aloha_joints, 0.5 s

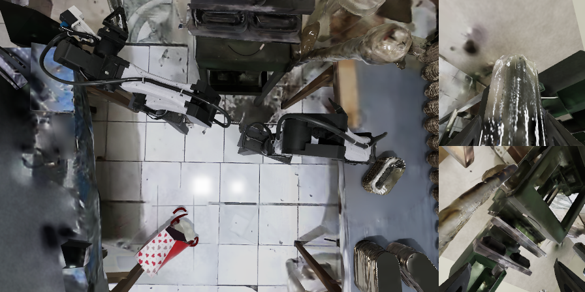R joints -77 80 41 -77 -57 18, 166 -324 124, 77 41 -49, -64 50 -59, 91. L joints 91 32 32 -34 82 -18, 165 353 262, 99 13 -7, 13 -60 79, 67. Camera -122 -42 860, 7 0 -100, 34 -94 3
[1.584, 0.565, 0.551, -0.600, 1.439, -0.314, 0.73, -1.351, 1.392, 0.707, -1.346, -0.994, 0.319, 0.99]

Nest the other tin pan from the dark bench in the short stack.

[1.421, 0.556, 0.594, -0.618, 1.433, -0.371, 0.29, -1.351, 1.391, 0.707, -1.346, -0.994, 0.319, 1.00]
